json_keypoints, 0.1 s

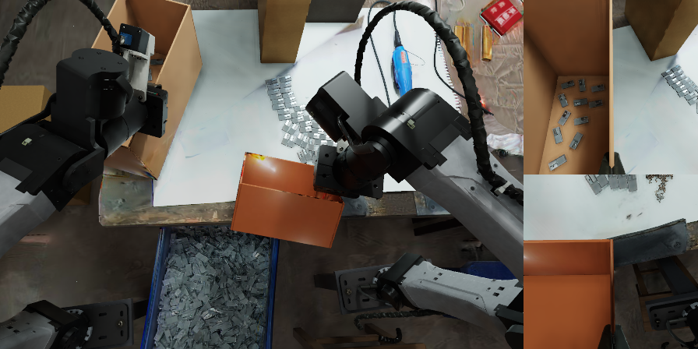R 185 -180 176, 2 6 -100, -29 -95 -6, 3. L 368 96 217, 71 -31 -63, -39 -92 2, 2. Camera 61 -12 727, 27 -9 -96, -12 -99 6
{"right": {"points": [183.2, -187.4, 295.8, 188.6, -169.4, 176.8, 181.9, -191.4, 175.4]}, "left": {"points": [282.7, 132.7, 292.3, 363.8, 85.5, 216.7, 372.3, 105.8, 216.4]}}

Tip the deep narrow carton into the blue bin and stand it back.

{"right": {"points": [200.7, -211.3, 302.8, 230.0, -207.4, 186.0, 223.8, -226.4, 185.5]}, "left": {"points": [266.2, 130.5, 316.5, 344.9, 82.2, 239.3, 352.1, 100.8, 237.5]}}
